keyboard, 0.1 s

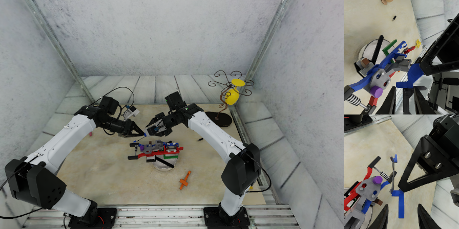R -102 527 363, -83 56 -5, -44 -60 66, 42. L -148 541 353, 82 57 0, 54 -78 -31, 22. Camera 792, 0 75 66, 100 0 0

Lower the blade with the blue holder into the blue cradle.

R> x1 L> x22
